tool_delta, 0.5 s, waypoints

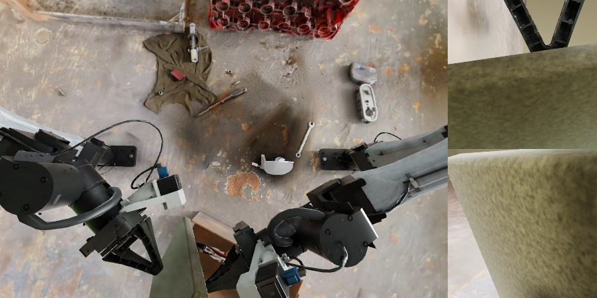R -27 336 -145, -88 -11 -46, -46 0 89, 0. L -110 342 -122, 68 11 -73, 7 -99 -8, 0. Camera 715, -2 99 16, 100 2 0

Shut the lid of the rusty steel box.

R435400424512486501500 L498498494500500500527
